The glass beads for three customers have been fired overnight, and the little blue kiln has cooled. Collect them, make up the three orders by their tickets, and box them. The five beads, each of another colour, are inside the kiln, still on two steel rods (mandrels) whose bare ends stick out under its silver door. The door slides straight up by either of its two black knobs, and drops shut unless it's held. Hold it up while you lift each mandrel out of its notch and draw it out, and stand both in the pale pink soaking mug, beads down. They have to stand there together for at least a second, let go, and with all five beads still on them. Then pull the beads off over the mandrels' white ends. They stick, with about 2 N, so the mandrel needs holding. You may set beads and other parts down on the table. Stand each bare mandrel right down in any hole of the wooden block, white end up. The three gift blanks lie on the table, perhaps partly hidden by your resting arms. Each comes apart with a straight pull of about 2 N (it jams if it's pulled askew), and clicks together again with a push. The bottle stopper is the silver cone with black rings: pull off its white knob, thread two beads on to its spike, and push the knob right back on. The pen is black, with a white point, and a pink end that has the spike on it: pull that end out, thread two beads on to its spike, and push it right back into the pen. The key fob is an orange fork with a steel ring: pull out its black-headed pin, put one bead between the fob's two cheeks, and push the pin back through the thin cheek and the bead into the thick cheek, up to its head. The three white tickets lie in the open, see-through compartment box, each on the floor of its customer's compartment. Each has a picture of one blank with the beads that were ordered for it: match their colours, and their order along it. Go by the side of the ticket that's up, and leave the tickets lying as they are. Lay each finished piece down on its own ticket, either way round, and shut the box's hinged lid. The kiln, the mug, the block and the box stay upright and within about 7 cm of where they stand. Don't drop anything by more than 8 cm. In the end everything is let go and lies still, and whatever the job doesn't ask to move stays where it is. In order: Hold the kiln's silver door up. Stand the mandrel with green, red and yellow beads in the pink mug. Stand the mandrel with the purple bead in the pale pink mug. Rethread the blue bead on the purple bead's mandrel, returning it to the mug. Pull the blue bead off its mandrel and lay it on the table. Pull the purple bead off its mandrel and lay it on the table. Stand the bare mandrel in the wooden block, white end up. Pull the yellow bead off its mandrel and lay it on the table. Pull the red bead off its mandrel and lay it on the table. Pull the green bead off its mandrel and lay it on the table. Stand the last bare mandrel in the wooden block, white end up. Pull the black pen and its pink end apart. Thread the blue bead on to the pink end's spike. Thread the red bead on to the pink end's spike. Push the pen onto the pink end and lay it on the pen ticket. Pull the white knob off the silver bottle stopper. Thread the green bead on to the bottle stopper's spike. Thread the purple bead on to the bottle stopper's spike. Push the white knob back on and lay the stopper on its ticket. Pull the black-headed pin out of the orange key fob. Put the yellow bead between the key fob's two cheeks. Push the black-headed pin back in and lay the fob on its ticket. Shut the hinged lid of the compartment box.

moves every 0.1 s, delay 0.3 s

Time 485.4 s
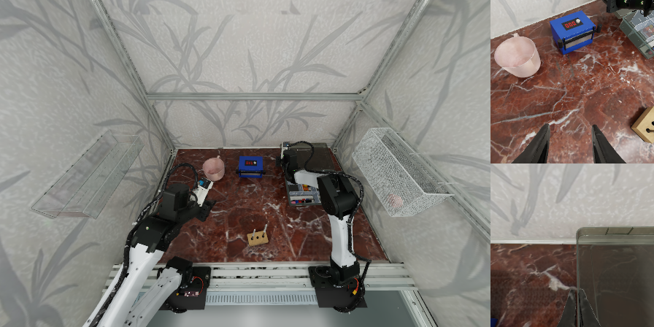C550 R561677412499535594600499501002 L471646323540563567586501448040

R499438495523503502500
R499439494524503502500
R498440493524502502500
R498442493523502502500
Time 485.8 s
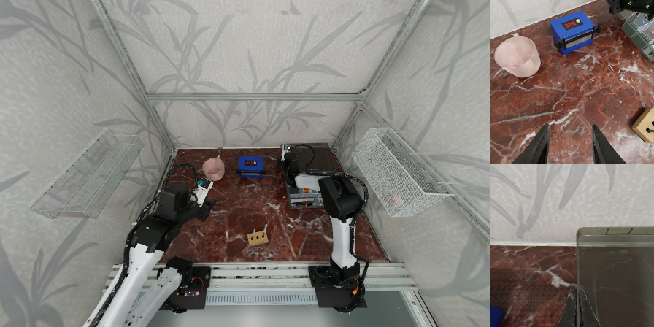C550 R560675408499530595600499502002 L471646323540563567586501448040

R499442492523502502500
R499442492524503503500
R499444491524503503500
R499445491523503503500
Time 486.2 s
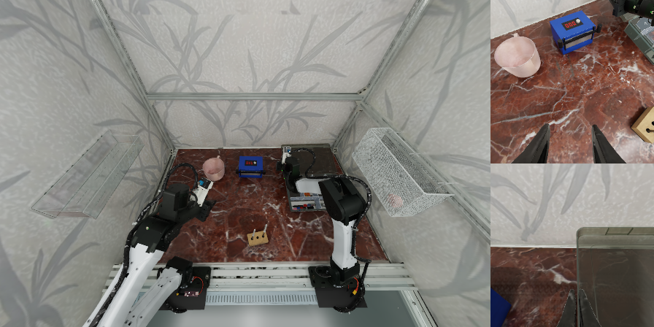C550 R560673404499524597600499502002 L471646323540563567586501448040

R499447496521502503500
R500446496521502503500
R500446497521502503500
R500448495521502503500
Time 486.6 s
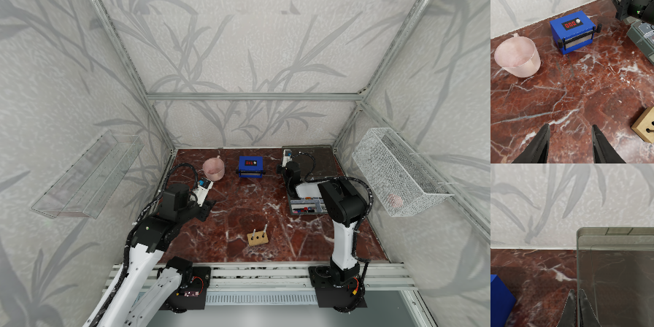C550 R560672399499518598600499501002 L471646323540563567586501448040

R500451495520502503500
R500452495520502503500
R500452497519502503500
R499452498519502503500
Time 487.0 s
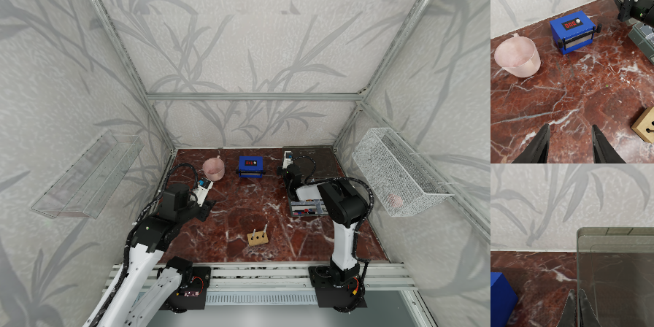C550 R560671396499513599600499501002 L471646323540563567586501448040

R499453498518502503500
R499454499517502503500
R499456501516502503500
R500455502516502503500
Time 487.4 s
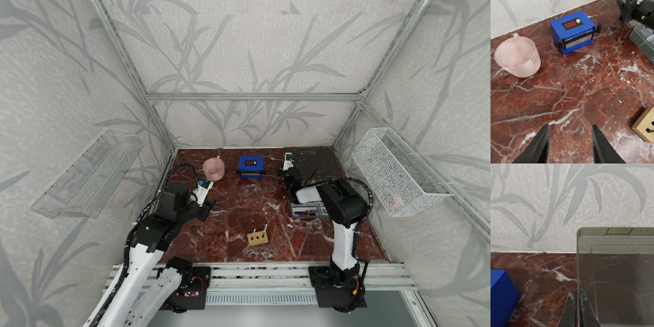C550 R560670395499510600600499501002 L471646323540563567586501448040

R500455503516502503500
R500455503516502503500
R500456503515502503500
R499458503515501503500
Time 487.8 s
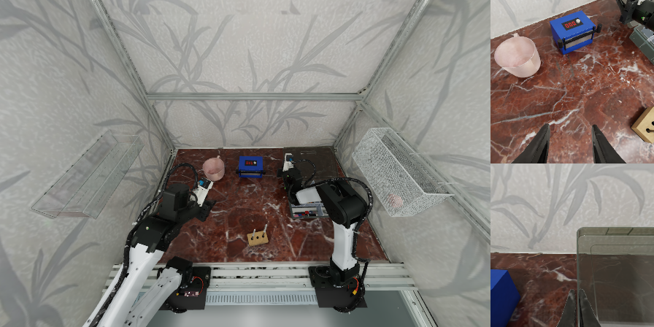C550 R560670394499509600600498501002 L471646323540563567586501448040

R498461502513501503500
R496467502511500503500
R495474503509499503500
R495482503506498503500
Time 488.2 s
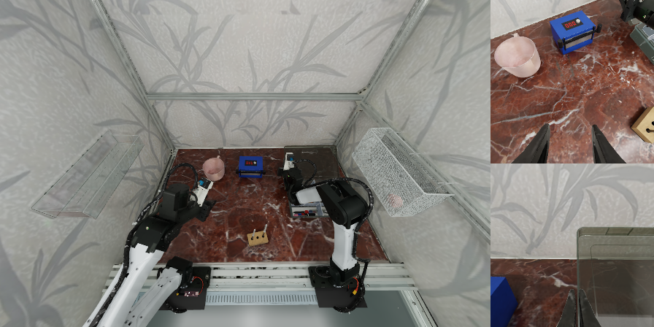C550 R561665394502503600600498498002 L471646323540563567586501448040

R497491502504498503500
R497498501501498502500
R497501500
R497503500
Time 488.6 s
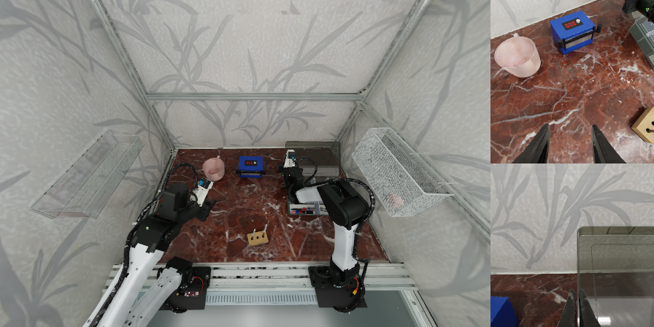C550 R561659395503495600600500497002 L471646323540563567586501448040

R498503500
R498503500
R498503500
R499503500
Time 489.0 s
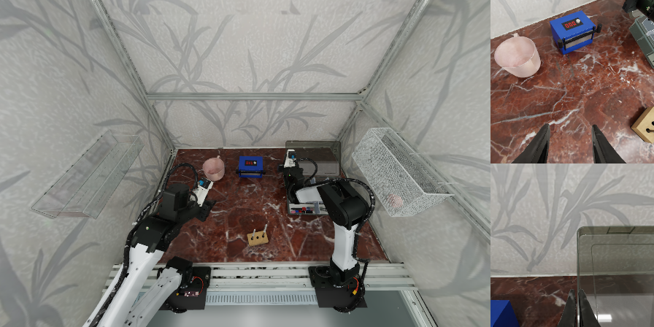C550 R560659395503495600600500497002 L471646323540563567586501448040

R499503500
R499503500
R500502500
R500502500
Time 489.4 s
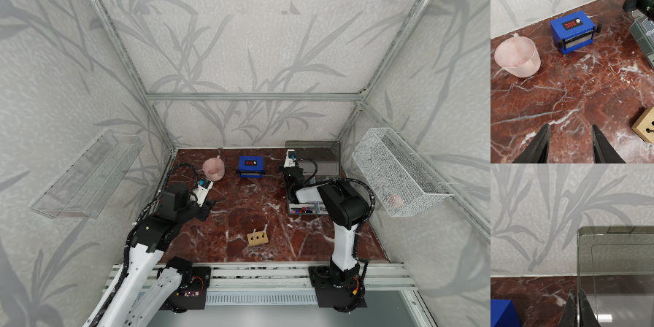C550 R560659395502495600600500498002 L471646323540563567586501448040

R500503500
R500502500
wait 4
R501504504
R501508508498500500500
R501512511
R500516514497500500500
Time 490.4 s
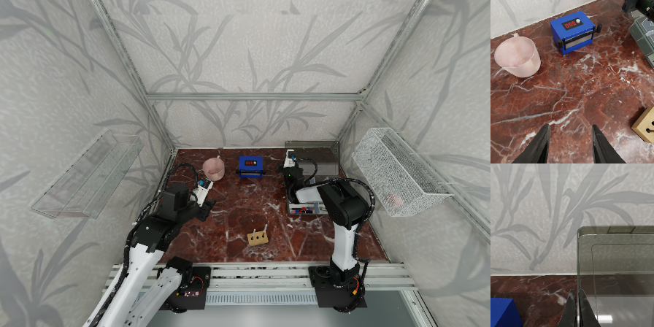C550 R560659395501496600600501499002 L471646323540563567586501448040

R500522515496500499500
R501529515494500498500
R501531515494500498500
R501531514494500498500
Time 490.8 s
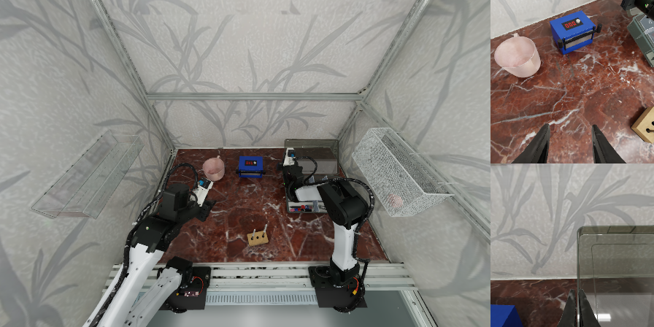C550 R559658398501495600600502500002 L471646323540563567586501448040

R501529515494500499500
R501528514494500499500
R501527515495500499500
R501527515495500499500
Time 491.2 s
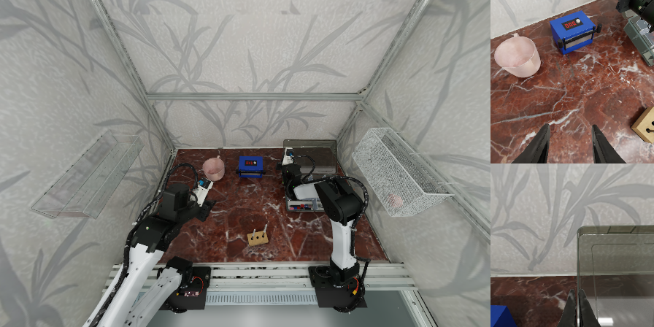C550 R559663401501499600600501499002 L471646323540563567586501448040

R501527516495500499500
R501526516495500499500
R502523517495500499500
R502522517495500499500
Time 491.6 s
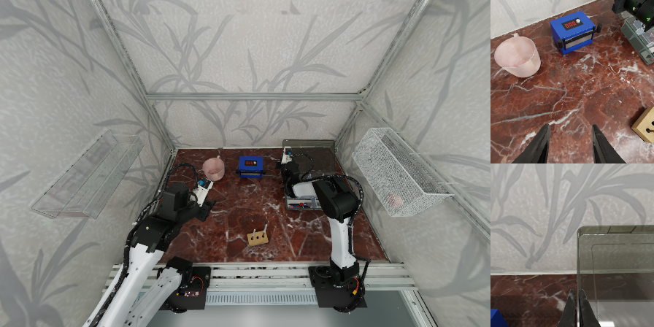C550 R559666405501501600600501499002 L471646323540563567586501448040

R503521518496500499500
R502522518496500498500
R502523518495499498500
R502524517495499498500
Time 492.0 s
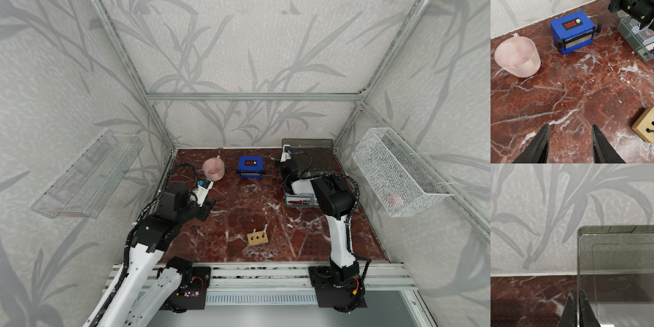C550 R559667410501502600600502499002 L471646323540563567586501448040

R502523517495499498500
R503523517495500498500
R503523517495500498500
R503523517495500498500
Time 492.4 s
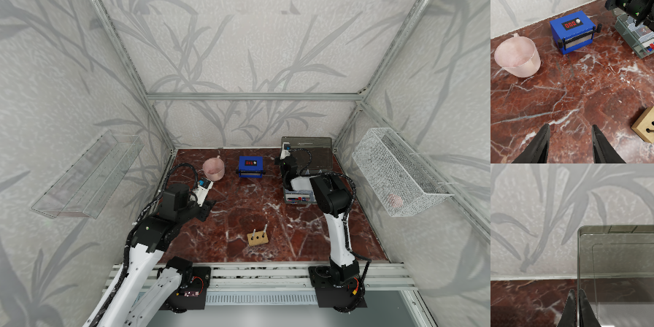C550 R559668416501504600600502499002 L471646323540563567586501448040

R503523517495500498500
R503524516495500498500
R502524512495500498500
R502524510495500498500
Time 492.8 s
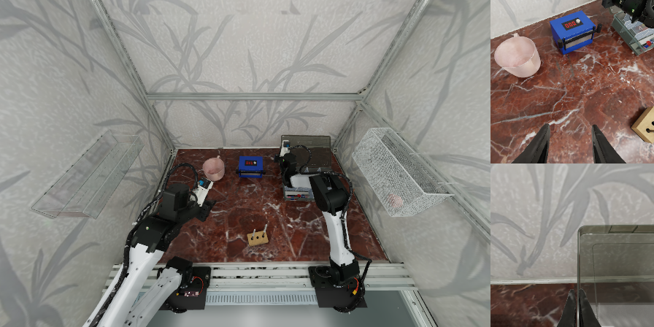C550 R559669420501505600600502499002 L471646323540563567586501448040

R502523510496500498500
R503522508496500498500
R503521507497500498500
R503522506497500498500
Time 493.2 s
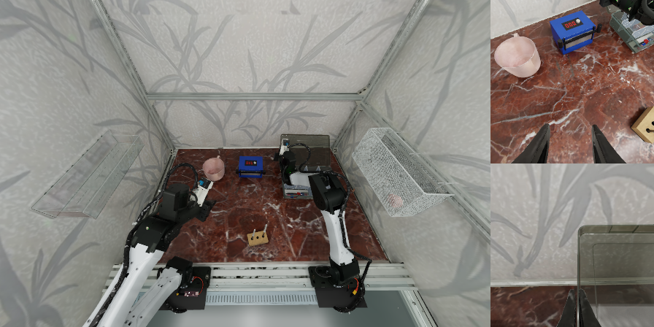C550 R559670423500507600600502499002 L471646323540563567586501448040

R503522507497500498500
R503522507497500498500
R503521505497500498500
R503519504
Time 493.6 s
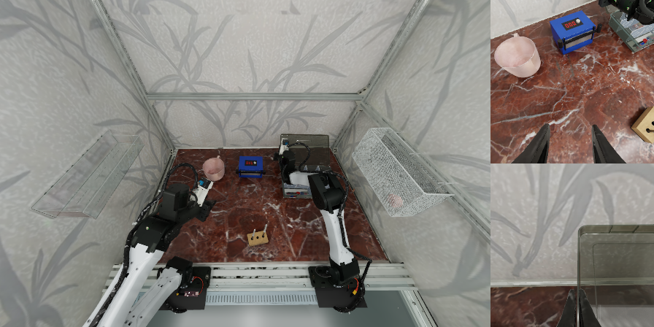C550 R559671424501508600600502499002 L471646323540563567586501448040

R503518503
R503518503
R503518503
R503516503
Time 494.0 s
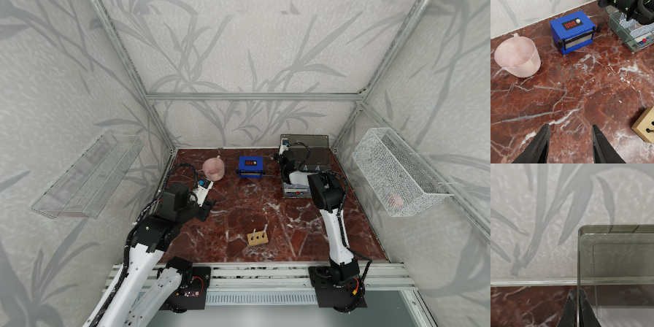C550 R559672425501508600600502499002 L471646323540563567586501448040

R503511501
R504505501
R503503500
R503503500
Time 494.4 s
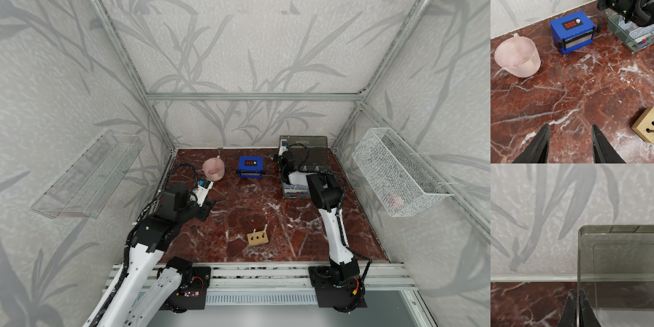C550 R559675425499509600600501501003 L471646323540563567586501448040

R503503500
R503503500
R503503500
R503503500
R502503500
R502503500
R502503500
R501503499
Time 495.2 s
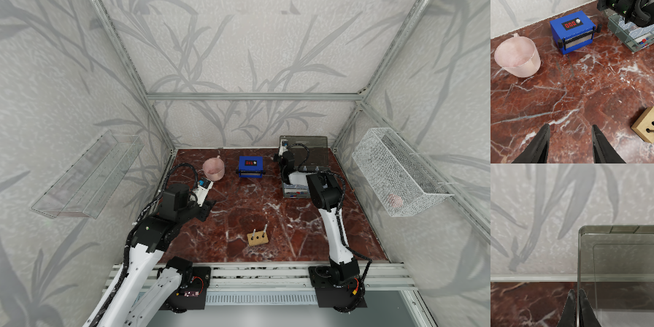C550 R560675426499509600600501500003 L471646323540563567586501448040

R501503499
R501503499
R501503499
R501503499
R501503499
R501503499
R501503499
R500502500500501500514
R500501500500501500513
R500502500499500500523
R497504499498499500515
R495501496495499500508
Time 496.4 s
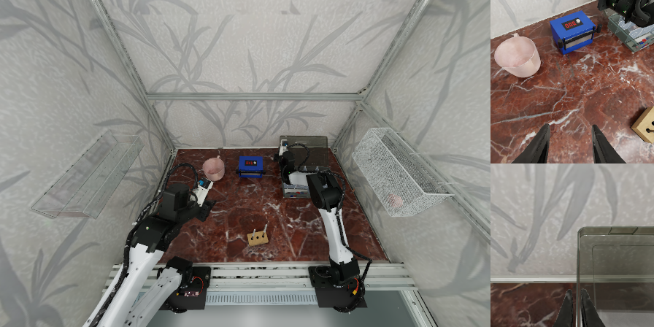C550 R561674426501507600600501499015 L471646323540563567586501448040

R493497492492500500500
R493494490488500500500
R494489488485501500500
R494485489484501501500
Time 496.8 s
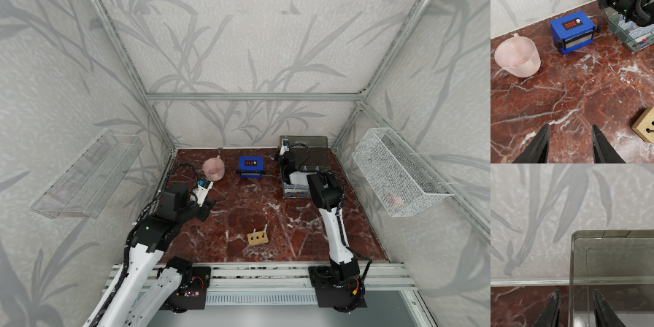C550 R562675426502510599600500498029 L471646323540563567586501448040

R493487489482500502500
R491493491479499502500
R491497492477499502500
R491497492476499503500
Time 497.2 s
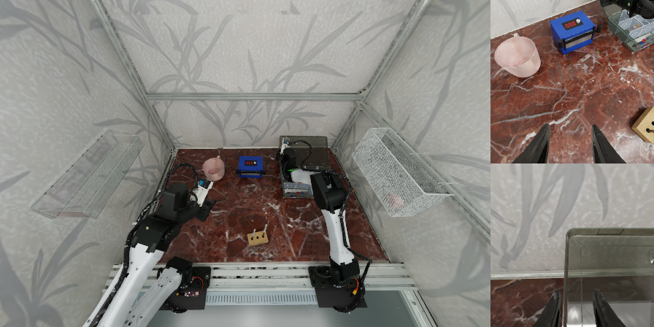C550 R563673425505522597600499496029 L471646323540563567586501448040

R491498490476498503500
R492499488475498503500
R492502486474498502500
R492507485473498502500
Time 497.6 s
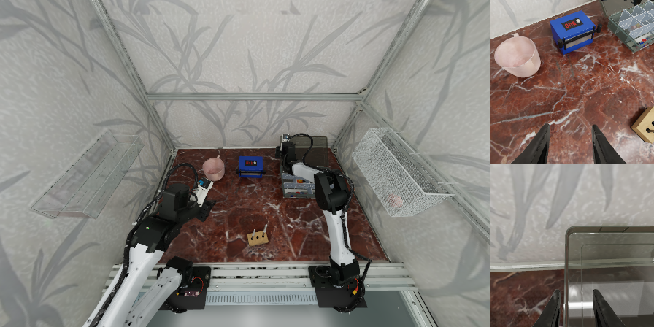C550 R562672426505537593600499495029 L471646323540563567586501448040

R493517483472498502500
R495533482472498501500
R497545480472499500500
R497546481476499500500
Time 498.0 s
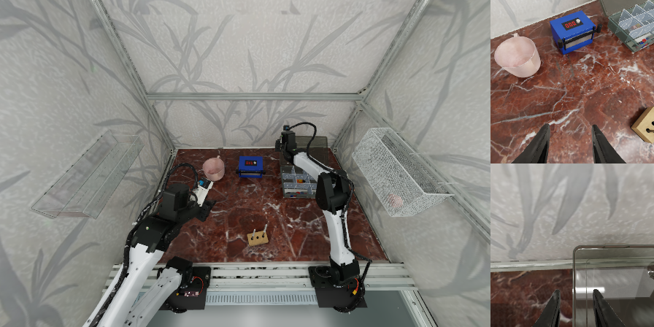C550 R560662428503548588600501496029 L471646323540563567586501448040

R496538483481499500500
R495530485486499501500
R495523489489499501500
R495520491491499501500
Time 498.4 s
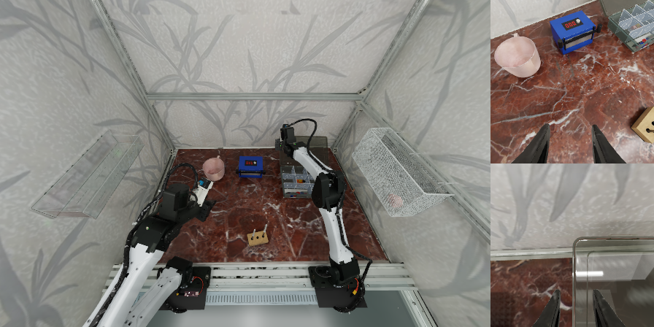C550 R561671427503562578600499496029 L471646323540563567586501448040

R495520493492499501500
R495519491492499501500
R495516490493499501500
R494514490493499501500
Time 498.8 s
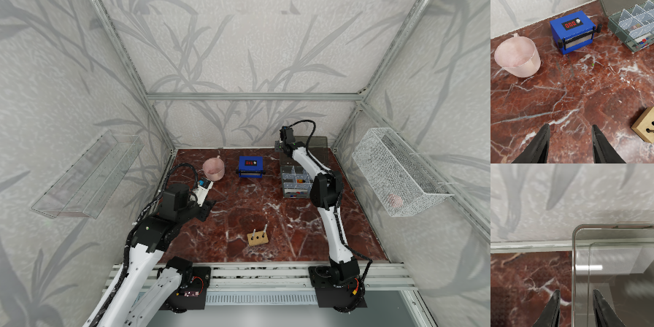C550 R561673427503564577600499497029 L471646323540563567586501448040

R494512490493499502500
R494512490493499502500
R494512490493499501500
R495511491494500501500
